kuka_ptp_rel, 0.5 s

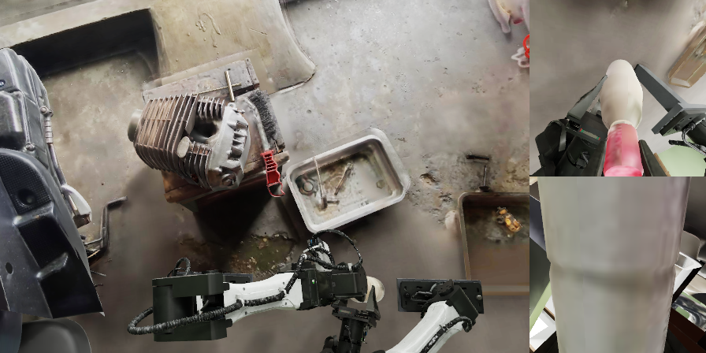R joints 123 153 70 -80 41 -45, 10 -102 174, 94 -25 -22, 10 84 -53, 69. L joints -83 85 40 -15 7 -111, 21 -42 273, -6 -50 -86, 46 -78 42, 28. Camera 74 142 1228, 22 2 -98, 3 -100 -1

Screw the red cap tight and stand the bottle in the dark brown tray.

R: PTP_REL {A1 0.01, A2 -0.41, A3 -0.36, A4 0.42, A5 -0.09, A6 -0.08}
R: GRIP(28.7)
L: PTP_REL {A1 0.07, A2 0.13, A3 -0.13, A4 0.38, A5 0.02, A6 7.99}
L: GRIP(0.0)
